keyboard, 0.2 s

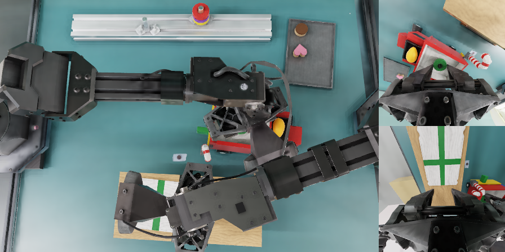R -16 663 -8, 0 100 0, 12 0 99, 53. L 80 700 168, 0 100 0, -93 0 -38, 40. Camera 796, -4 97 23, 100 4 0

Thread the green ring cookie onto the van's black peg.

R> x1 L> z12
